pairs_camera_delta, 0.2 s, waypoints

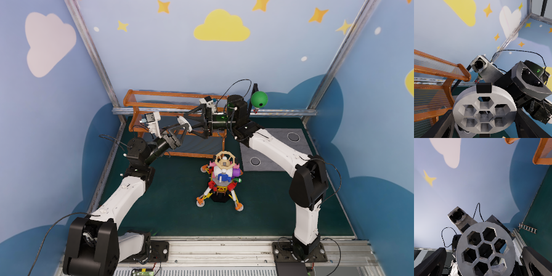R -68 -57 718, -100 3 4, 5 47 88, 89. L -92 -44 714, 69 -65 31, 47 9 -88, 69. Camera 882, 2 -64 -77

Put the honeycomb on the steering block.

R: position x=-6 y=+0 z=+1 rotation rx=+0.0 ry=-0.1 rz=-0.3 grip=+1 | L: position x=+0 y=+0 z=+0 rotation rx=+0.0 ry=+0.1 rz=+0.0 grip=-13
